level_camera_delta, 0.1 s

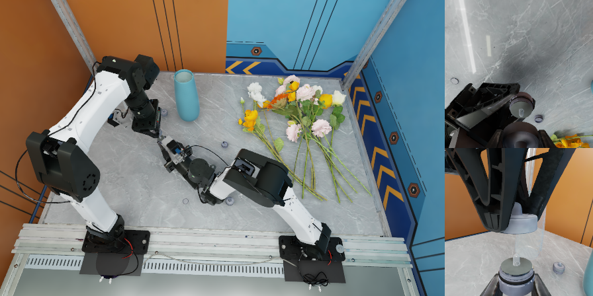R -180 710 441, -69 -15 71, 73 -11 68, 25. L -192 649 442, 14 99 -1, -3 1 100, 29. Camera 837, 2 86 51, 100 -2 0

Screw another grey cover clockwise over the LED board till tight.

R500500500500500500475 L501504500500500500486
